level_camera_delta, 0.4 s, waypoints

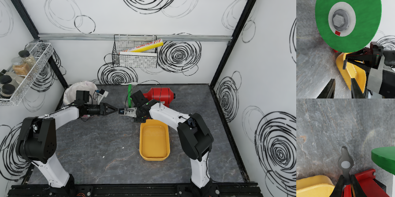R -64 762 514, -33 85 41, 3 -43 90, 12. L -182 718 519, 90 36 25, 43 -79 -43, 26. Camera 883, 1 76 64, 100 -1 0

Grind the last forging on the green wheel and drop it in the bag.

R492484516507498505488 L530514502499506493501
